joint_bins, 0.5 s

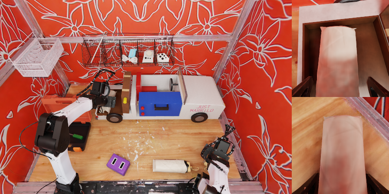R joints -32 50 12 -17 4 5, 180 -429 14, 45 -36 -82, -61 -79 1, 78. L joints -14 109 81 -25 -3 -4, 485 199 114, 60 -9 -79, -14 -99 0, 87. Camera -127 -54 874, 65 1 -76, 0 -100 -1

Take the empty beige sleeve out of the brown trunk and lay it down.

128 127 128 127 127 129 219 127 127 128 128 127 127 243
